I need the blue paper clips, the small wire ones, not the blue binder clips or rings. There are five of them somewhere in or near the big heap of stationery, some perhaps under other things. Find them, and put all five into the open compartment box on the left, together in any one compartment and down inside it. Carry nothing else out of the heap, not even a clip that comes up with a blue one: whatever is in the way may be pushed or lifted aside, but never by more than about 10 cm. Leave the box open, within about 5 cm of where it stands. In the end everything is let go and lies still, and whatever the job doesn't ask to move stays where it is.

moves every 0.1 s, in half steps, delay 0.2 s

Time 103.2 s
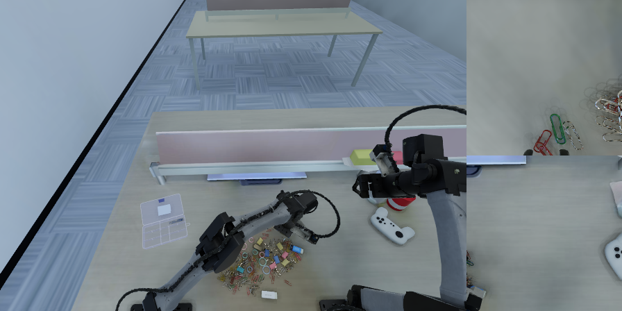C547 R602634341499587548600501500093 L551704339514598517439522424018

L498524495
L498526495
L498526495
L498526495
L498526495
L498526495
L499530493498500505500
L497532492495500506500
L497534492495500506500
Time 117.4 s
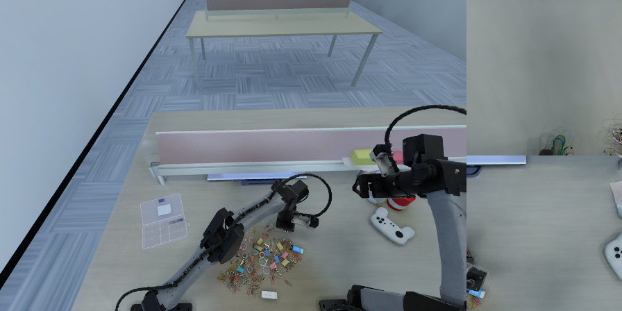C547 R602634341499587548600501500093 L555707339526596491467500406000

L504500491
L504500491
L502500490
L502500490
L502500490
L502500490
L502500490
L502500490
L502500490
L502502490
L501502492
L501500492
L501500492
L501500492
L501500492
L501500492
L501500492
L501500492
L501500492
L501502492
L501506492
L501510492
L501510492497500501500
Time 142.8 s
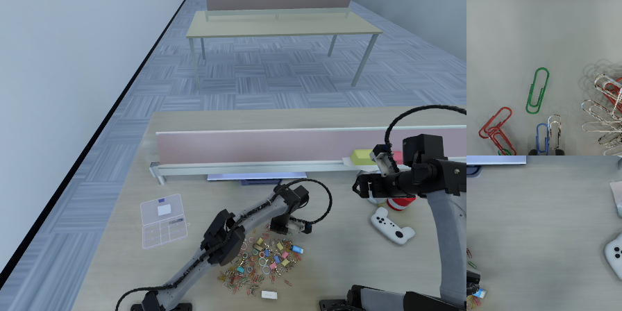C547 R602634341499587548600501500093 L543708338503600498468499405013

L498510499
L498510499
L498510499
L498510499
L498508499
L498510499
L498508499
L498508499
L498508499
L498510499
L498508499
L498508499
L503506497498500499500
L511504496
L513502495497500497500
L518502493496500494500
L521502487495502491500
L524504486495502491500
L521504487494502493500
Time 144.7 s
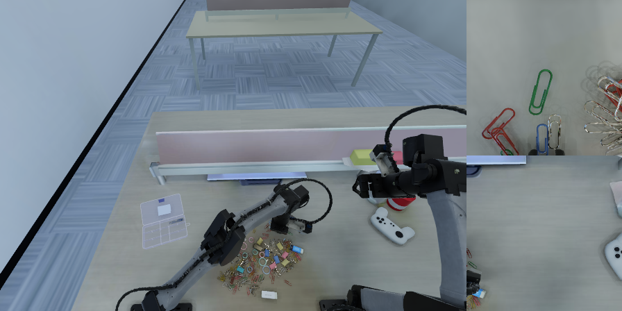C547 R602634341499587548600501500093 L544708338504600498468500405013

L516502488495502496500
L514502489
L514502489
L514502489
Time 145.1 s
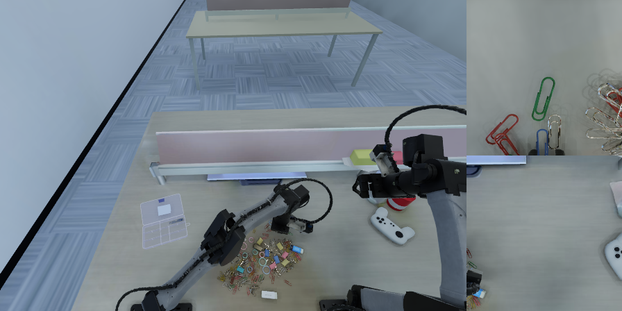C547 R602634341499587548600501500093 L545708338506600498468500405013

L514502489
L512502488
L512502488
L512504488
L512504488
L512504488
L512502488
L512504488
L511502490
L510502491
L508502492
L508502492
L508502492
L508502492
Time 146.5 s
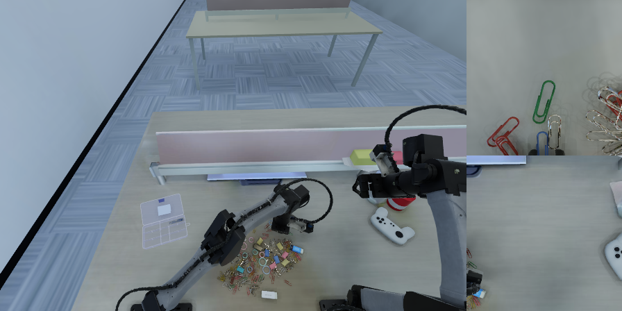C547 R602634341499587548600501500093 L545708338506600497468500405013

L508502492
L508502492
L506502492
L506502492
L506502492
L506502492
L506502492496500498488
L506502492496500498488
L504504491
L505502489
L505502489
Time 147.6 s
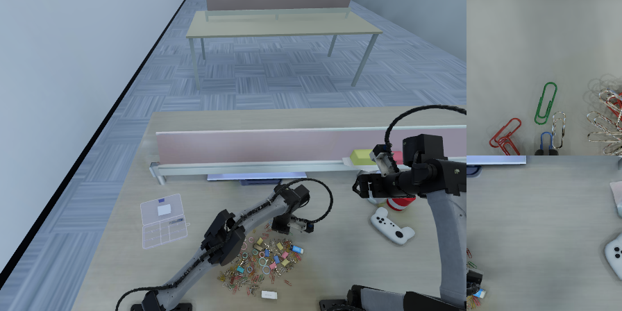C547 R602634341499587548600501500093 L546708338507600498468500405005

L504502491
L506480496502500496496
L510460498504500491496
L513432501508500486496
L516406503511500481496
L518392504513500480496
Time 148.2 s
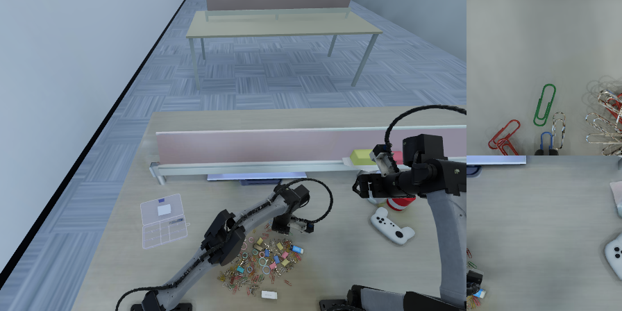C547 R602634341499587548600501500093 L546708338507600497468500405005

L518386504514500478496
L513432501508500486496
L506480496502500496496
L504496495
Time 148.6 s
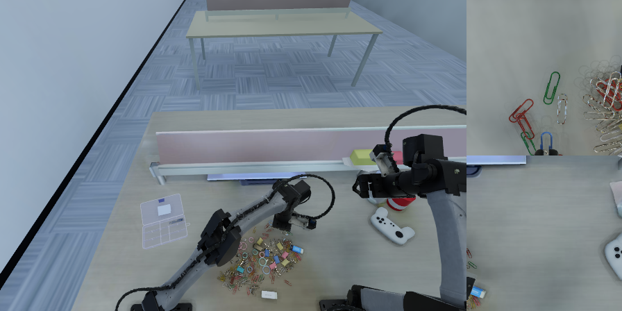C547 R602634341499587548600501500093 L547700339513599501468505405005

L504496495
L504496495
L504496495
L504496495
L504496495
L504496495
L504496495
L504496495
L504496495
L504496495
L504496495
L503496497
L503498497
hold
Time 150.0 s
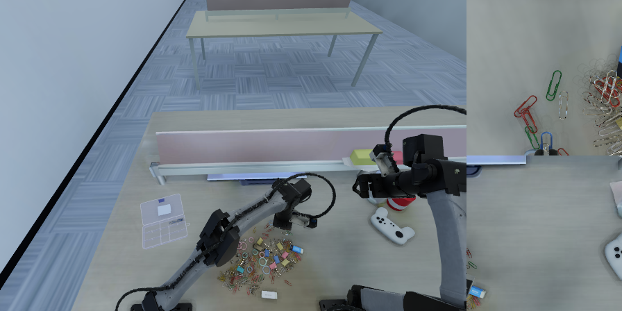C547 R602634341499587548600501500093 L548698339514599502468506405005

hold
hold
hold
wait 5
L497488501503498499496
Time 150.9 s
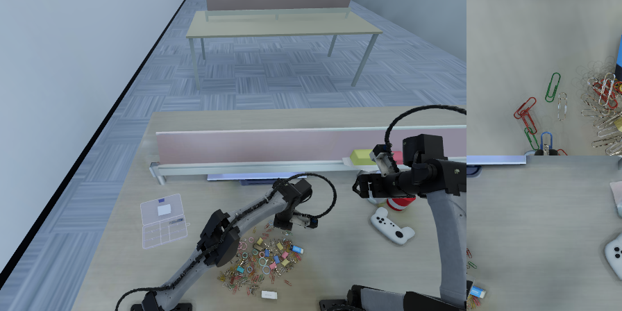C547 R602634341499587548600501500093 L548698338514599501468506405005

L495474502504496500496
L462460507509490504496
L429446512515484507496
L380444519516478503496
L355436531520474494496
L337442550524470486496
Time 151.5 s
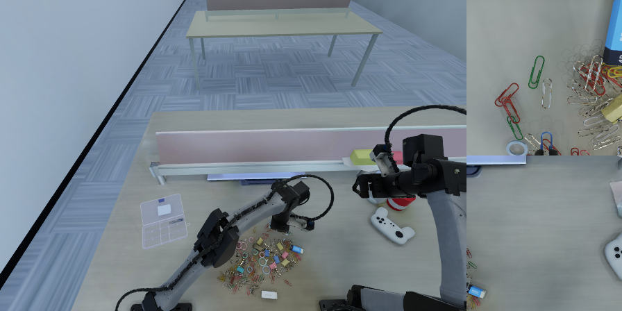C547 R602634341499587548600501500093 L539698335506600500472502404005

L338452564525468483496
L342468561526472485496
L343476553525476489496
L341478547526478492496
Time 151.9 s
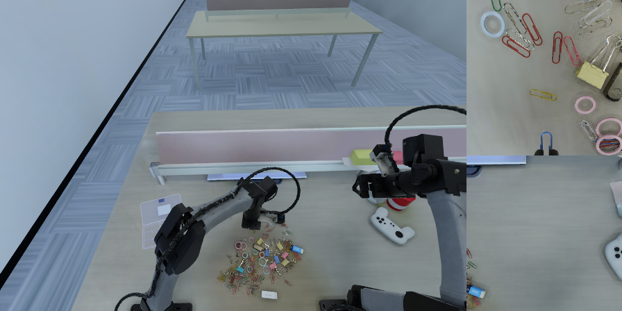C547 R602634341499587548600501500093 L513693338508600505488506401005

L335476545527480494496
L330478542525480498496
L327480539525482502496
L322484537522482505496
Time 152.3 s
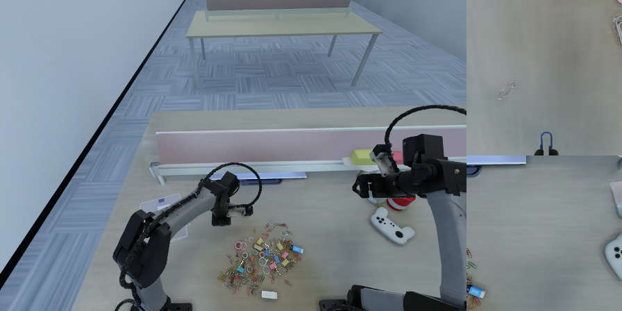C547 R602634341499587548600501500093 L486692343509599511505511401005

L319486529520482509496
L318492524514484513496
L319500518509486515496
L354530507494490513496
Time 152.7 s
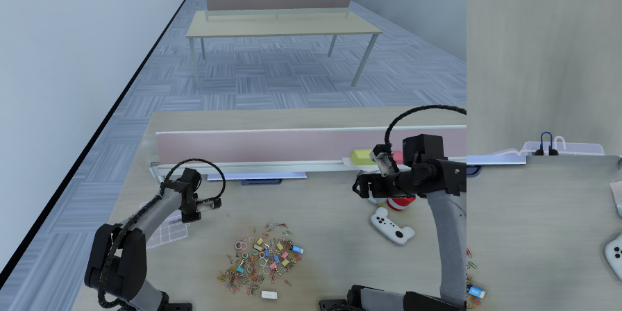C547 R602634341499587548600501500093 L456691348505598518521517404005

L387558493483492510496
L438568488478498505496
L468556488480500504496
L483530494491502505496
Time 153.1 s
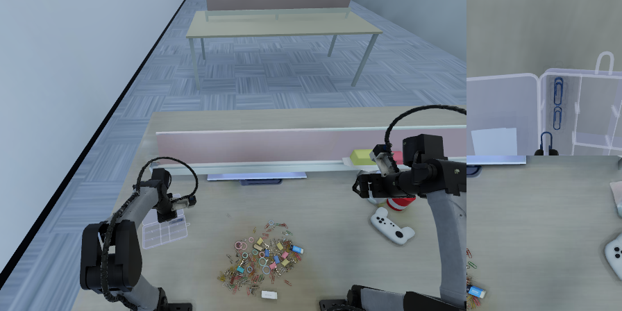C547 R602634341499587548600501500093 L434697349500599513531512406005

L486518498496500505496
L486512498498500504496
L486510498498500504496
L485504500
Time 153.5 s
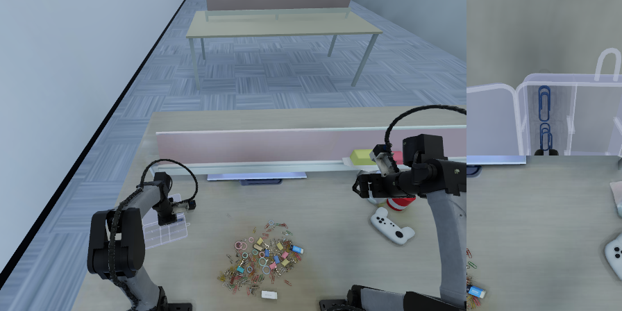C547 R602634341499587548600501500093 L433704348501600504531504405005

L487500501
L486498502
L486496502
L486496502
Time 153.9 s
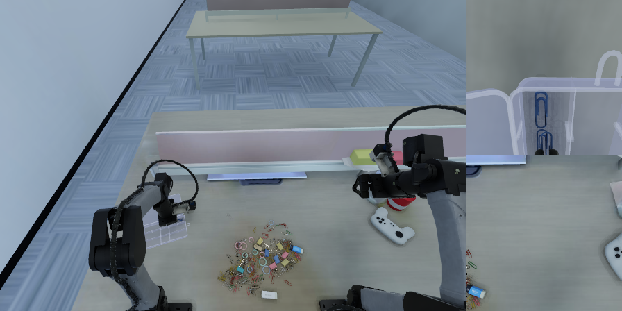C547 R602634341499587548600501500093 L433705347501600503531502405005

L486496502
L486496502
L486496502
L486496502
L486496502
L487496501
L490496502
L496496500
L498496499
L498496499
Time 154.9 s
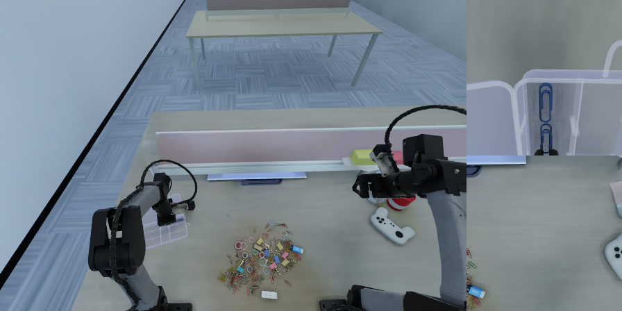C547 R602634341499587548600501500093 L432705347500600503531503405005

L498496499
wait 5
L498498499500500500514
L498498499500500500508
L501498498500500500505
hold
hold
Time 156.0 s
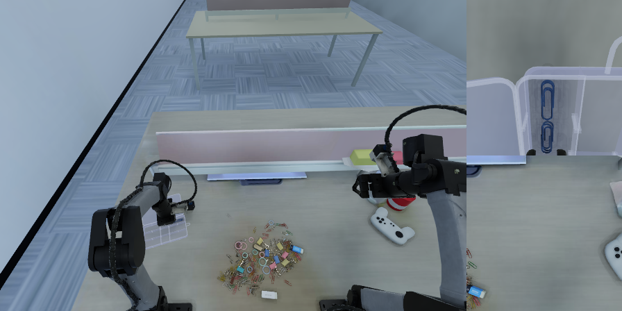C547 R602634341499587548600501500093 L431705348499600504530504405014

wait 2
L499472506511500500500
L499444513521500503500
L510432513526490501500
L519436506525482498500
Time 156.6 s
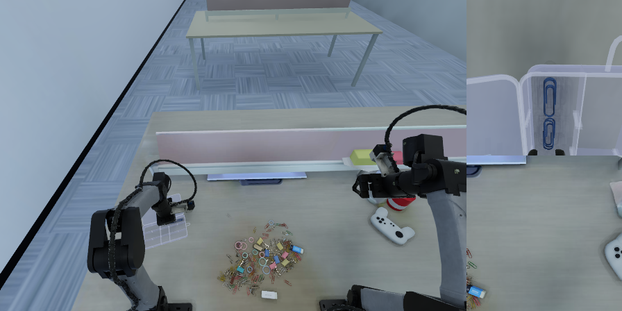C547 R602634341499587548600501500093 L431703348499600507530507405013

L573460484517458486500
L624476468513440475500
L667492454505424465500
L677496452500410461500
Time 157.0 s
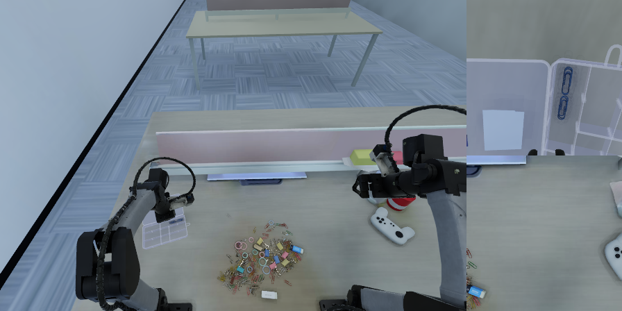C547 R602634341499587548600501500093 L436692349499598521540520410013

L675502451491398457500
L674506448484392458500
L671508445479390460500
L673508446474388464500
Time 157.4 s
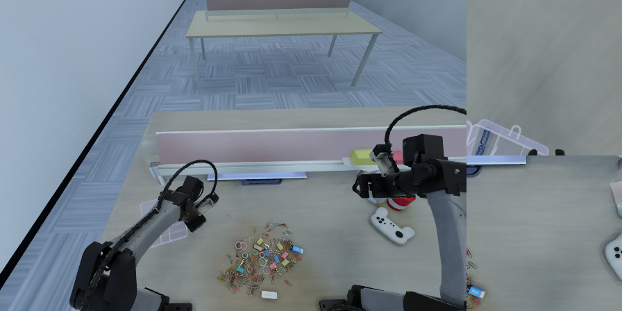C547 R602634341499587548600501500093 L469690338509597521572508432013

L664522451469388475500
L655536451465390485500
L600556463467406496500
L549566474471422507500
